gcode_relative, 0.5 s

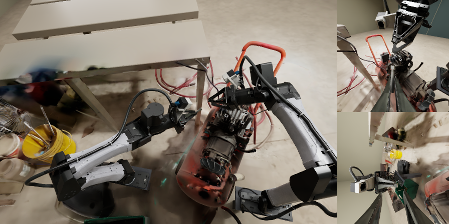R 296 -36 768, -3 91 -41, 22 -40 -89, 40. L 256 34 728, 57 -79 -25, -81 -59 1, 6. Camera -86 8 1343, 47 18 -87, 20 -98 -9

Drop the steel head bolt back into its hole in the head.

T1 G91 G1 X0.3 Y0.2 Z1.0 A0.2 B-0.1 C-0.2 S39.1
T2 G91 G1 X-0.1 Y-0.7 Z-0.2 A-0.1 B-0.3 C-0.1 S0.0
